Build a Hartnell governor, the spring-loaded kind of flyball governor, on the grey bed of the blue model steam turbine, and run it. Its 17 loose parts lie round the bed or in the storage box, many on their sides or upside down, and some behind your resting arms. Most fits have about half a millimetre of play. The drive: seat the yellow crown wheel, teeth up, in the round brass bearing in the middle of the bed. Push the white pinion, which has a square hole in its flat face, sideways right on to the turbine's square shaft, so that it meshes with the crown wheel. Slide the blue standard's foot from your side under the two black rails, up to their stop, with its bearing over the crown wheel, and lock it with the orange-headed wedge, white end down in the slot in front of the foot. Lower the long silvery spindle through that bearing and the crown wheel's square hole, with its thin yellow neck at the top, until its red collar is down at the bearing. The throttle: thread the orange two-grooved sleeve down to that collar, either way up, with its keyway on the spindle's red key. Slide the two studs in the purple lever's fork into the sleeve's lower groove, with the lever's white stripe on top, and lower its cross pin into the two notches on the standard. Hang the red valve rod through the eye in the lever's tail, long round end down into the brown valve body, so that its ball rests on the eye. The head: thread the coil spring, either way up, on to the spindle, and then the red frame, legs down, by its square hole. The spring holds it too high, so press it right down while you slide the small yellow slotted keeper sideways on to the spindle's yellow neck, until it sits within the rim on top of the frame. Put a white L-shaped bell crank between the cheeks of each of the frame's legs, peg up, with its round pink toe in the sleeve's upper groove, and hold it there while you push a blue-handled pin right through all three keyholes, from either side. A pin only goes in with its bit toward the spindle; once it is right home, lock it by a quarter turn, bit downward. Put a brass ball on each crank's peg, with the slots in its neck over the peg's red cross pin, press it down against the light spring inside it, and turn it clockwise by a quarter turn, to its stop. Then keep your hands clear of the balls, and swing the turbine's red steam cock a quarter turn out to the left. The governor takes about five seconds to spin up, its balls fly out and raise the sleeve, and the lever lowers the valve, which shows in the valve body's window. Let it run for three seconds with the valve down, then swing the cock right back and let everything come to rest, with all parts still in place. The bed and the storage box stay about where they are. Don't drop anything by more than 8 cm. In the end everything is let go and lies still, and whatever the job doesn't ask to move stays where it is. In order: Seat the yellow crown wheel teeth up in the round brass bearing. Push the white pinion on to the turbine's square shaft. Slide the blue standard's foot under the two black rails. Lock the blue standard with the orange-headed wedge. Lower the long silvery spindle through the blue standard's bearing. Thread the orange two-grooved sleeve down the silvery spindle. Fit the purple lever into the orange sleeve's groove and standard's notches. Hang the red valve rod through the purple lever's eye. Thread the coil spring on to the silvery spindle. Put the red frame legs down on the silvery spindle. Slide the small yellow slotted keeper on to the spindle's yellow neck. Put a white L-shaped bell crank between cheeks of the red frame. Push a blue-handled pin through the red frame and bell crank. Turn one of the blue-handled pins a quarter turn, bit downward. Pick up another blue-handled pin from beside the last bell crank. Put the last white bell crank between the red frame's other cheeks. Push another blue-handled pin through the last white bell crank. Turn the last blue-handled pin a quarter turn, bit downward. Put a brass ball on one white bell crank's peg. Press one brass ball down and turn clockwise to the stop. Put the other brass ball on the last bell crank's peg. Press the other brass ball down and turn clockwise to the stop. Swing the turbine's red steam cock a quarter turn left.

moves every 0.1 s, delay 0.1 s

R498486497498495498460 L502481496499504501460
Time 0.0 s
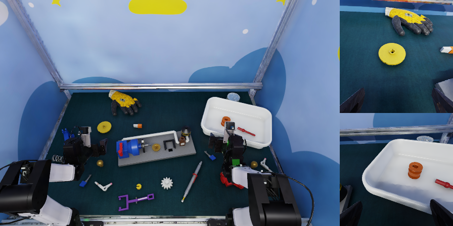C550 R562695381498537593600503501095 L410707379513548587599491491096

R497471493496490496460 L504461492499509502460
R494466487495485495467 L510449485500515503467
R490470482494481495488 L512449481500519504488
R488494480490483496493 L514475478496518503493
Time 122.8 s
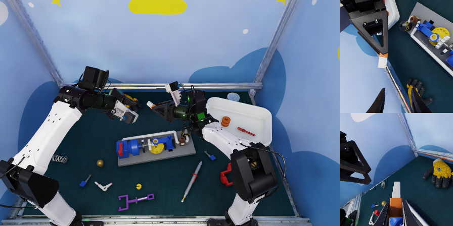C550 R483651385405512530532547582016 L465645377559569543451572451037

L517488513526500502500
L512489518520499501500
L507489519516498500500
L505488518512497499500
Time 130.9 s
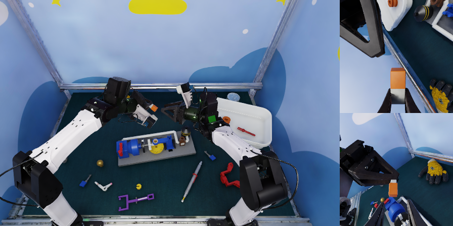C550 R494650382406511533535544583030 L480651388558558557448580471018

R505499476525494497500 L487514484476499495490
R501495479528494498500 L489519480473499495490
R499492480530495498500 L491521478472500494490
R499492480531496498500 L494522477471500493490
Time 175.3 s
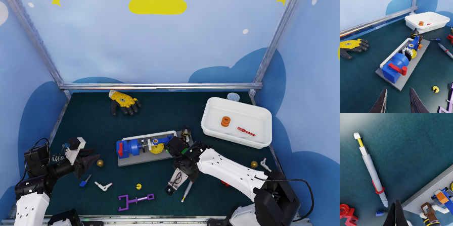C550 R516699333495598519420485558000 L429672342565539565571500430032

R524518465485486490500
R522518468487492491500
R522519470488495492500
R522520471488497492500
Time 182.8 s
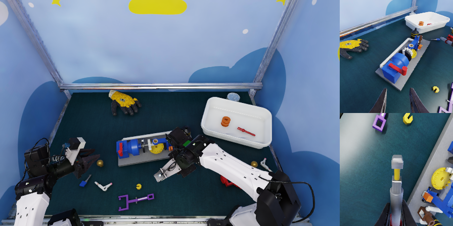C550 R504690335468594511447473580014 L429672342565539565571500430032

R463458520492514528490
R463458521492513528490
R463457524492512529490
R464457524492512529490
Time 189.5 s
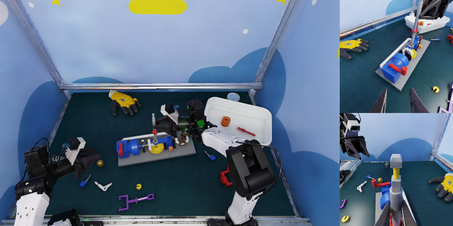C550 R483665372401515504504499600014 L429672342565539565571500430032

R498512502
R498513502
R498514502
R498516502
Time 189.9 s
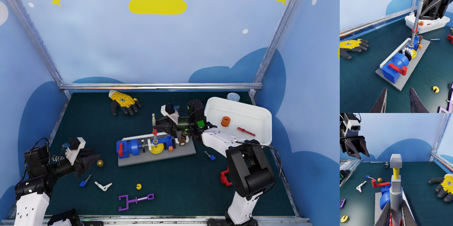C550 R483665372401515505504498600014 L429672342565539565571500430032

R498519503497499499490
R498521503497499499490
R498522503497499499490
R498522502497499499490
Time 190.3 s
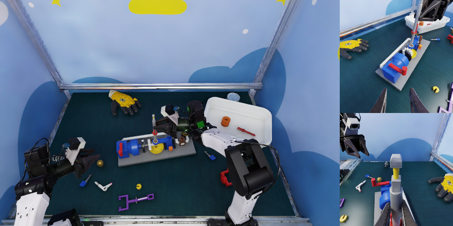C550 R483667372401515505504498600014 L429672342565539565571500430032

R498520502497499499490
R498520502
R498523502497499499490
R498524502497499499490
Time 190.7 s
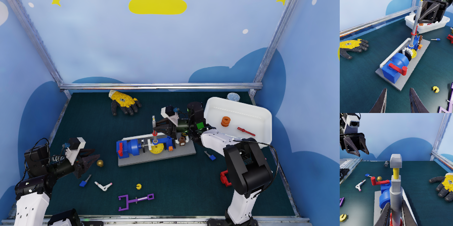C550 R483669372401514504504498600014 L429672342565539565571500430032

R498525503497500499490
R498522503
R498521502
R498523503497500498490
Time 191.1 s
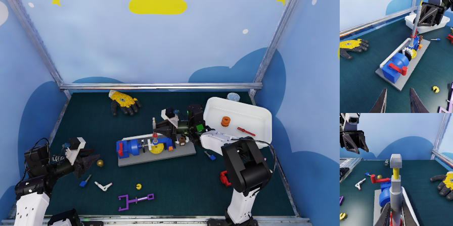C550 R483672372401514504504498600014 L429672342565539565571500430032

R498524503498500498490
R498521503
R498522502
R498522502
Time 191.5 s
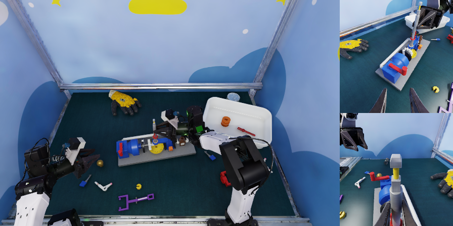C550 R483675372401514504504499600014 L429672342565539565571500430032

R498522502
R498520502
R499519502
R498518502
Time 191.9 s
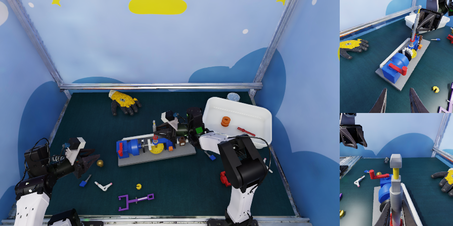C550 R483677372401514504504499600014 L429672342565539565571500430032

R498519502
R498519502
R499520502
R498522502
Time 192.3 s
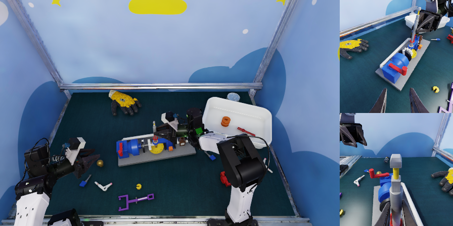C550 R483678372401514504504499600014 L429672342565539565571500430032

R498523502
R499520502
R499517502
R499514502
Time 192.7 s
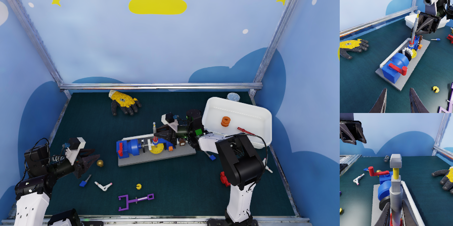C550 R483680372401514504504499600014 L429672342565539565571500430032

R498514502
R498515502
R499514502
R499512501
R499508501
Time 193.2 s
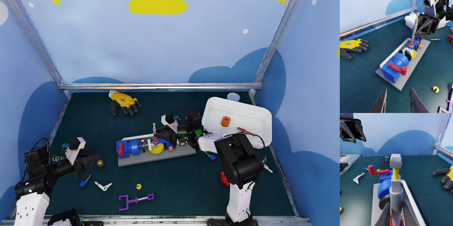C550 R483682372401514503503500600014 L429672342565539565571500430032

R499508501
R499506500
hold
hold
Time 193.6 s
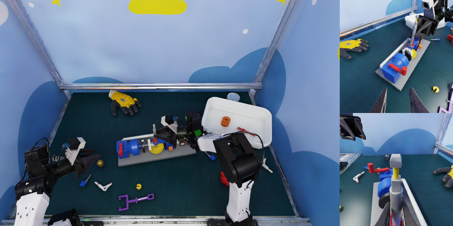C550 R482684372401515503503500600014 L429672342565539565571500430032

hold
R500501501499500500514
R500501501499500500512
R500500501499500500510
hold
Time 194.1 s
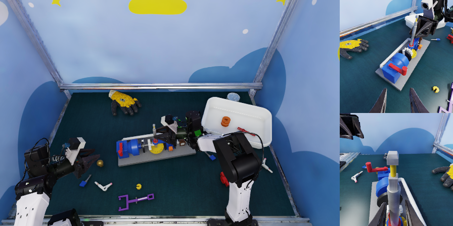C550 R483684373401516504504499600025 L429672342565539565571500430032

R500498498
R500498497
R500498498
R499498497
R500498498
R500498498
R500498498
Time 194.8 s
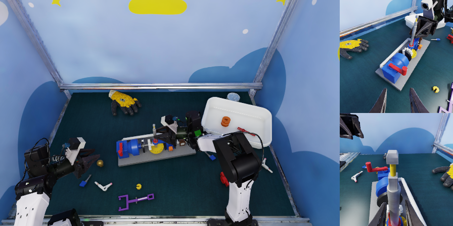C550 R483684373401516504504500600025 L429672342565539565571500430033

hold
hold
hold
hold
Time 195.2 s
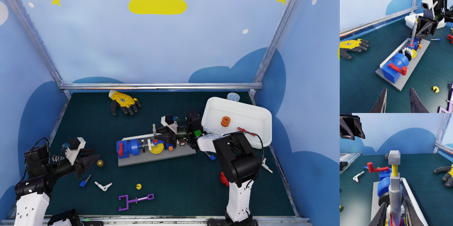C550 R482684373401515503503501600025 L429672342565539565571500430033

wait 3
R511497500
R522495500
R532494499
R536491496
R534494503499504497500
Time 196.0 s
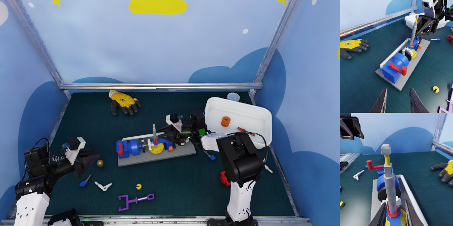C550 R489684374401515505505502600025 L429672342565539565571500430033

R531499512495509494500
R528504521491514492500
R525505528490517491500
R525504531489520490500
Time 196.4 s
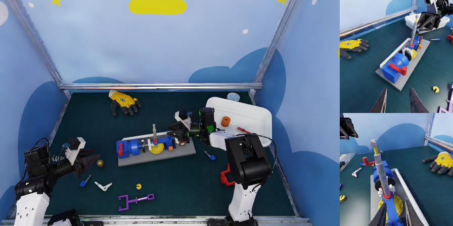C550 R498684379403520512514509599025 L429672342565539565571500430033

R525505532489521489500
R527506532488522489500
R529506531488523489500
R531507530487523489500
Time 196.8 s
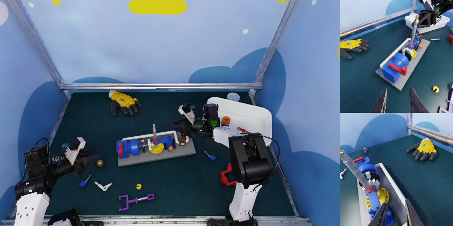C550 R505686388409531526532517593025 L429672342565539565571500430033

R533508529487523489500
R534508527487524490500
R536510525487524490500
R537511523487524490500
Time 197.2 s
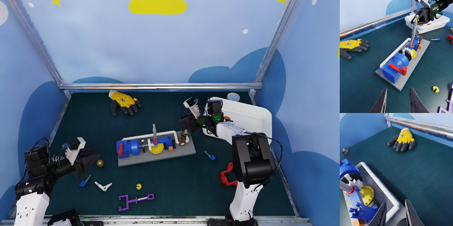C550 R514688396419543539552524582025 L429672342565539565571500430033

R539510522488524489500
R540509521488524489500
R542511519487524489500
R543512516487525489500
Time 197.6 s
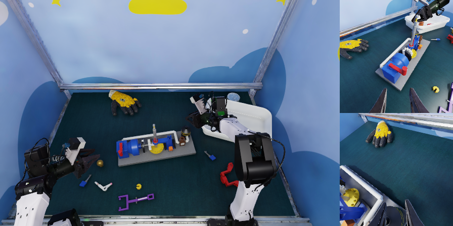C550 R523689403433555550571527565025 L429672342565539565571500430033

R544513514487525489500
R545515511487525489500
R547514510487525489500
R549514508488525489500
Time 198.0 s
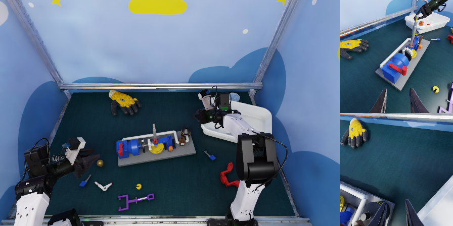C550 R535690407450566556585526545025 L429672342565539565571500430033

R550514506488525489500
R550513503488525489500
R550512502488525488500
R551510500489525488500
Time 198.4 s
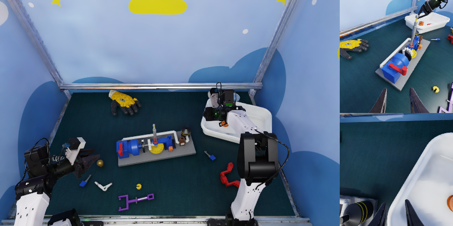C550 R547691409469575558595522522025 L429672342565539565571500430033

R552510497489525488500
R553510494489526487500
R552510493490525487500
R539509494492519490500
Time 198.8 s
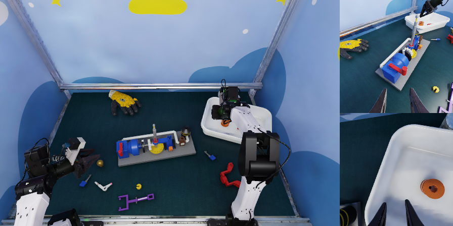C550 R560692409489582556599514499025 L429672342565539565571500430033

R535511494493517491500
R532513495494515491500
R531513497495514491500
R529511497495512492500
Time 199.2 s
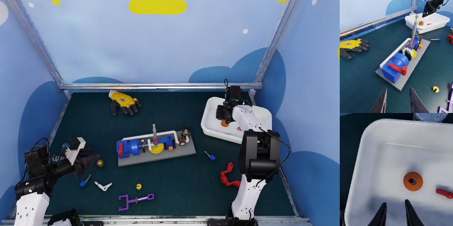C550 R569694408503586552598507484025 L429672342565539565571500430033

R523507499497509493500
R517507500498507494500
R513509501499505495500
R511512502499503496500
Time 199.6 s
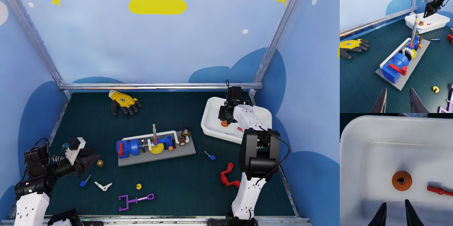C550 R573696407509587549597503477025 L429672342565539565571500430033

R510514503499503496500
R510514504500502496500
R510514504500502496500
R509512502500502496500
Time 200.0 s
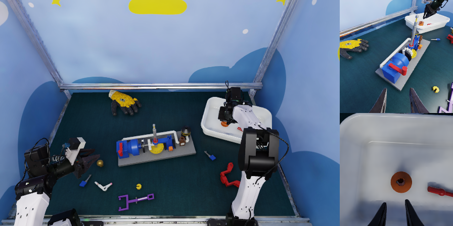C550 R573698408510587548597502476025 L429672342565539565571500430033

R509511501499502496500
R509510500499502497500
R509509500499502497500
R509508500499502496500
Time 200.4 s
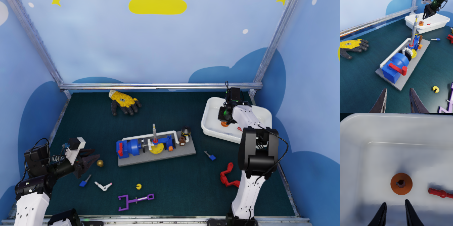C550 R573699408510587549597502476025 L429672342565539565571500430033

R508508500499502496500
R507507499499502497500
R505505499
R503502499
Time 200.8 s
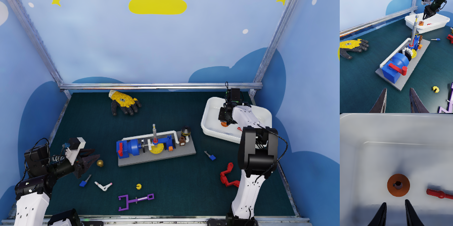C550 R575700408512587548597500475025 L429672342565539565571500430033

hold
hold
hold
hold
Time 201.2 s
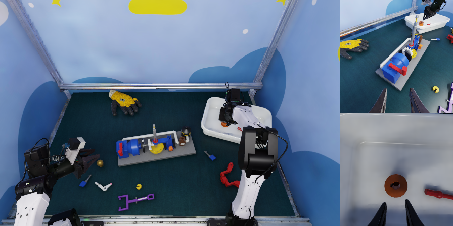C550 R576701408514587548597499474025 L429672342565539565571500430033

R499504502500501500540
R499508504500502500540
R499511507500503500522
R499512508500504501500
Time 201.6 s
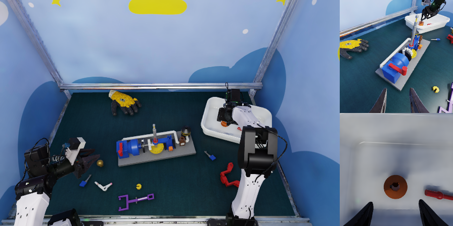C550 R576702409514587547596499473064 L429672342565539565571500430033

R501512509501504501500
R502508511502503501500
R502505512503502500500
R500500511503501500500
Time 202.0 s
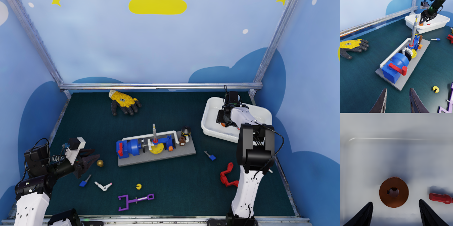C550 R577708410515588545596499470064 L429672342565539565571500430033

R500499510503501500500
R500498511503501500500
R501499511503501500500
R501500512
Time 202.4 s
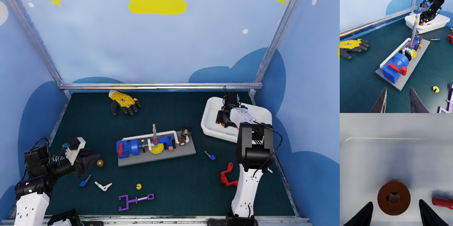C550 R577711411516588545595498470064 L429672342565539565571500430033

R501499512503501501500
R501496511503501501500
R501493509503501501500
R500491508503501501500
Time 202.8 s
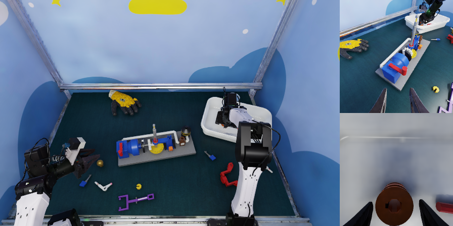C550 R577713412516588545595498470064 L429672342565539565571500430033

R500491508503501501500
R500492508503501501500
R500492507503500500500
R500494505
R500497503
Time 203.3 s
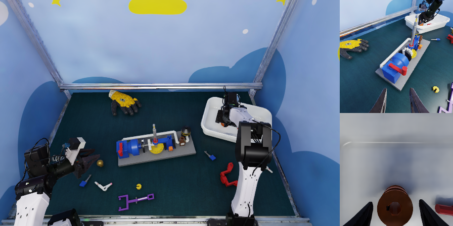C550 R577712413516587546595499470064 L429672342565539565571500430033

R499497502
R500498502
hold
hold
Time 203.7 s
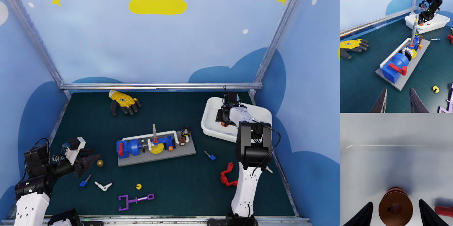C550 R577711414516587547595499470064 L429672342565539565571500430033

hold
R499501499500500501460
R499500499500500501460
R499501499500500500460
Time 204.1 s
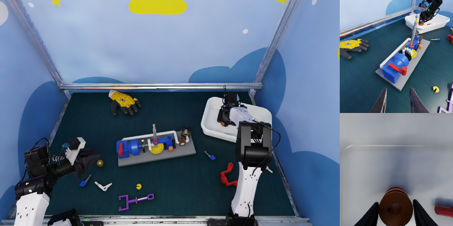C550 R577711414516587547595499470045 L429672342565539565571500430033

R500501499500500500460
R500501499500500500460
R500501499500500500460
hold
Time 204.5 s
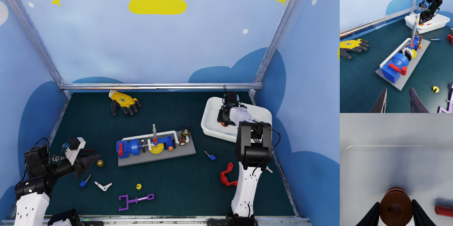C550 R577711414516587547595499470044 L429672342565539565571500430033

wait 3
R495486501501499501490 L501493503496498497527
R491472503502499501490 L502487507493497493527
R486458506503498501490 L503481510490496490515
R488459506504498501490 L502485508492497492500
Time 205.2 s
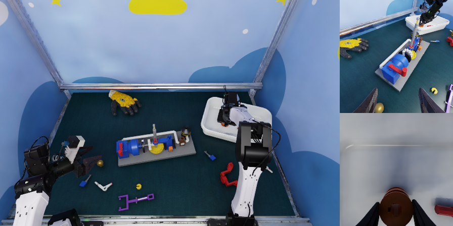C550 R577710414516587547595499469044 L429670343565539565572495431059

R481453509507497501490 L502485508491496492500
R473451508508495502490 L502484508489496491500
R467443510510494502490 L503480510488495489500
R474448510510495502490 L502485507490496491500
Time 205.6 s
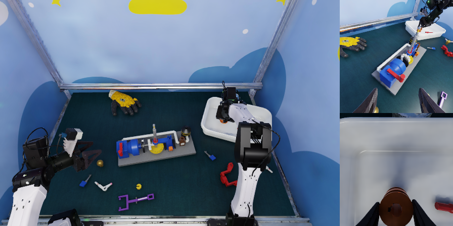C550 R573704416514586549596500471044 L429665346567538564573483434059

R472447509512495503490 L502487507490496491500
R470448509512495503490 L503486508488496491500
R463446510513494504490 L504481511488495489500
R469452509512495503490 L503485508491496492500
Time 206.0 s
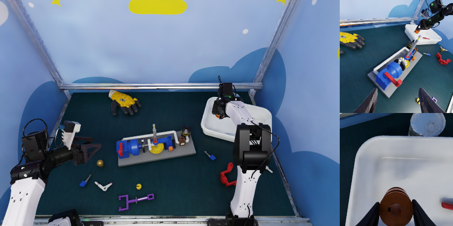C550 R566696418510583555597504475044 L430661349569539562573469439059

R467450509513495504490 L502488507489495492500
R467447509515495504490 L503485509489495491500
R461443511517494505490 L504481512488495490500
R468447511515495504490 L503488508490496492500
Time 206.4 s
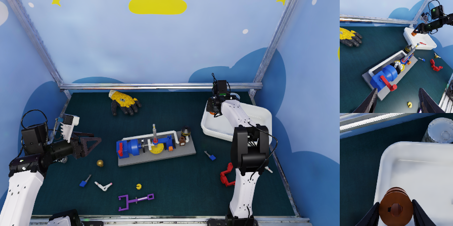C550 R557690419505580560598508480044 L431657351570538560571457445059

R466446510516494505490 L502488508489496492500
R464446509517494506490 L503487509488496491500
R459442509518493507490 L505484512487495490500
R466447507516494506490 L504488508490496492500
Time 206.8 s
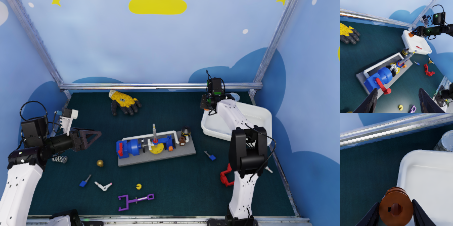C550 R548684421500575566598513486044 L431653355571538559569445452059

R464448505516494506490 L504488508490496492500
R463448504516494507490 L503487510489495492500
R457445503518493507490 L505484513487495490500
R465450502516494506490 L504488509490496493500
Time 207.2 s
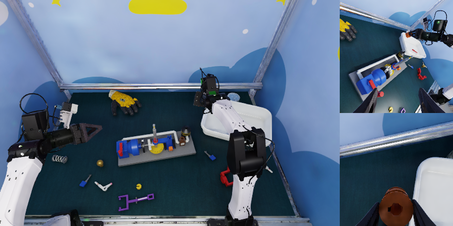C550 R538677422493569572598518493044 L433649358573538557565435460059

R465450500516493507490 L504489509489496493500
R465451498515493508490 L504489510488496492500
R459450496516492509490 L505487514487495491500
R465454496514494507490 L504491510490496493500
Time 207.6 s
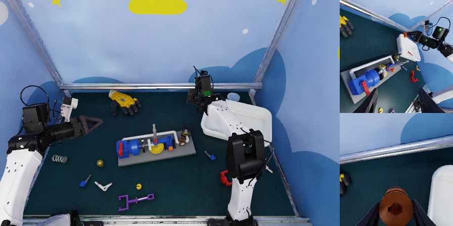C550 R528671422485562577597523500044 L434646361574538556560426469059

R463452494515493508490 L505491509489496493500
R463450492515493509490 L505489511488495492500
R459447490517492510490 L506486514487495491500
R466451492515493509490 L504490511490496493500
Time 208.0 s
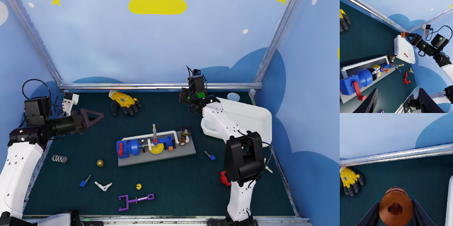C550 R518666420477556580596527508044 L435643364575537554555419479059

R466450490515492509490 L505491510489496493500
R465449489515492510490 L506491511488495492500
R459447485516491511490 L508488514486495491500
R466451487514493510490 L505492510489496494500
